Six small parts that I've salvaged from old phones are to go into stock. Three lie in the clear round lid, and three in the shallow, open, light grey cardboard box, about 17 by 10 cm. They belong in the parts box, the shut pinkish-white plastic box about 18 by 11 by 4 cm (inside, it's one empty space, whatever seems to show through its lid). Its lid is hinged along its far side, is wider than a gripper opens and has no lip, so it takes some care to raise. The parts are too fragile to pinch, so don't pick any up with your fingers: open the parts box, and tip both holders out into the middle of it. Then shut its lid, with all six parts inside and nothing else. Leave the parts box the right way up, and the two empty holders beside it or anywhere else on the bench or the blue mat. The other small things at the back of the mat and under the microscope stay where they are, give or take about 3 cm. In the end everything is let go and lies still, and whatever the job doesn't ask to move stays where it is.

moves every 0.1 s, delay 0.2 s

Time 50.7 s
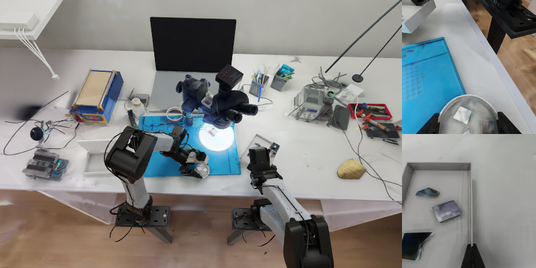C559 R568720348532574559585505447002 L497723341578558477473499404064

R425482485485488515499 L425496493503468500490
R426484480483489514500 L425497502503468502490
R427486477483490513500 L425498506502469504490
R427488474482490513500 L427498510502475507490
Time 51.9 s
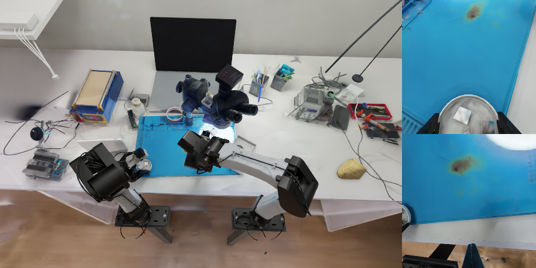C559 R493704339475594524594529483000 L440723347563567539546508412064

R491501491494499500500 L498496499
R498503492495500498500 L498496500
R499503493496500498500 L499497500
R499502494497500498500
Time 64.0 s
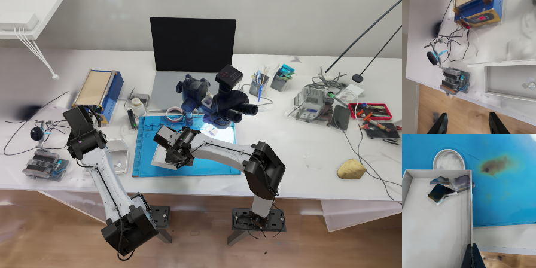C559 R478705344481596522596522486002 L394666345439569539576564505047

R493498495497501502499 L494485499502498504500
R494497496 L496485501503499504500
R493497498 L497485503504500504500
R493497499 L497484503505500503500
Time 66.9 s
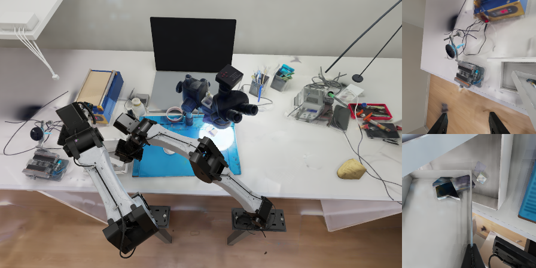C559 R420710341439573470579559483002 L391660344433565536572569510047

R496489504480498510499
R499489500478497508499
R500486500476498508499
R501483500475499508499
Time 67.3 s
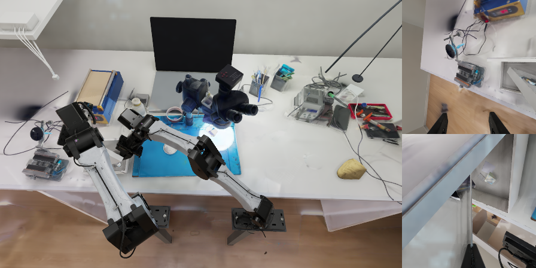C559 R418709343433562459574561471002 L391660344433565536572569510047

R504482499472500506499
R503482500472500505499
R503485500471499504499
R503487500471499503499
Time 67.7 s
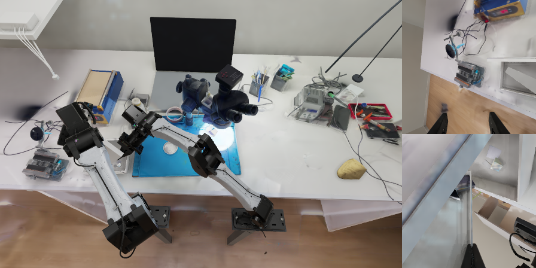C559 R418704344429548448570557457002 L391660344433565536572569510047

R504484502472498503499
R506480504473498503499
R507483505477498503499
R508486505480498503499
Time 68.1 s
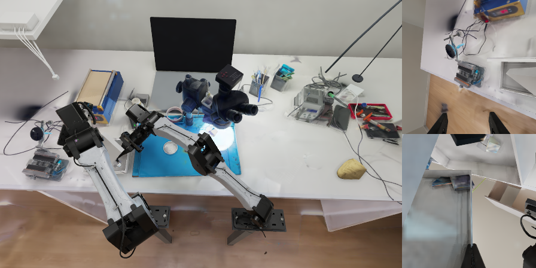C559 R418702344429534439570544443002 L391660344433565536572569510047

R506490503486497503499
R505493501490497503499
R504491501494497504499
R504493501495498503499
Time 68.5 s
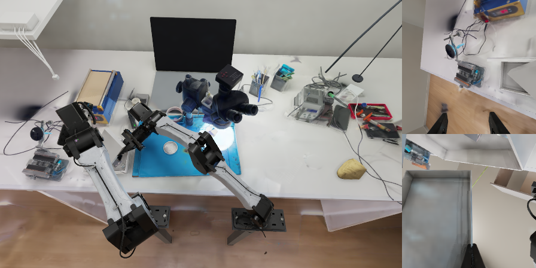C559 R419700345429525435570536438002 L391660344433565536572569510047

R504495502496498503499
R504495502497498503499
R503496502498499502499
R503498501
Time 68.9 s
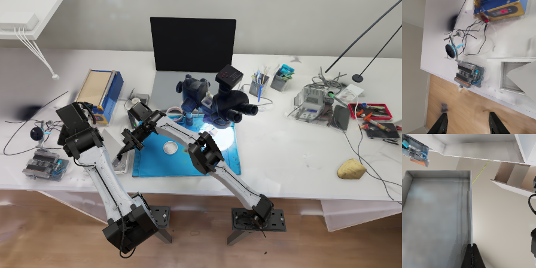C559 R419698344429522433570535437002 L391660344433565536572569510047

R502500500
hold
hold
hold
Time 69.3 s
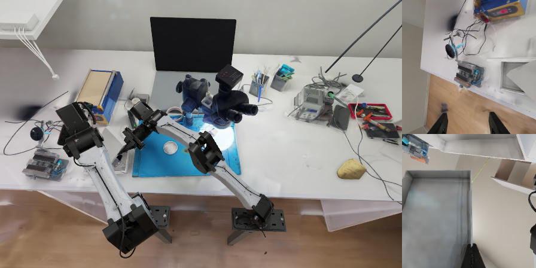C559 R420698345429521433570534437002 L391660344433565536572569510047

hold
R500498500
R499497500
R499496500
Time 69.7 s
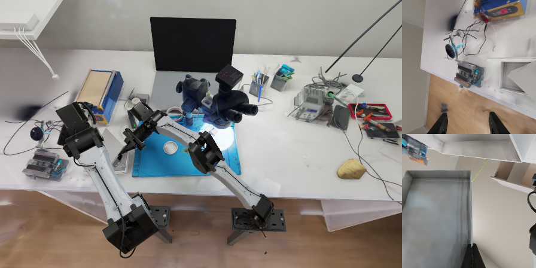C559 R420699345429521432570533437002 L391660344433565536572569510047

R499496500
R500501499510503496499
R502506499519506491499
R508502494530507485499
R514492490538506482499
R521483485544503480499
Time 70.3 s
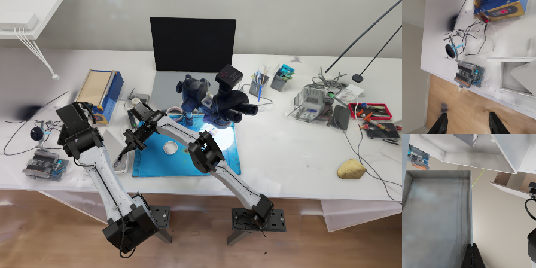C559 R421703346428533438570535438002 L391660344433565536572569510047

R527483483547501479499
R538493487547501475499
R546502495547501473499
R559510502545501471499
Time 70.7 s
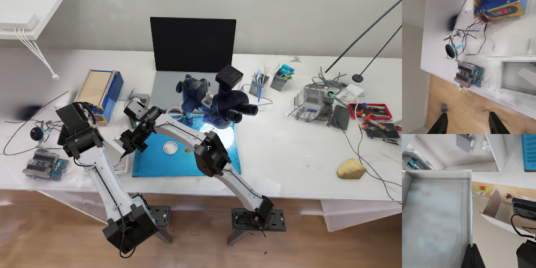C559 R427696339436565459576546455002 L391660344433565536572569510047

R569513507544501470499
R580514512542503470499 L498500498498499501500
R585511517540504472499 L496499496497499502500
R586509521539505475499 L505506502490505506500
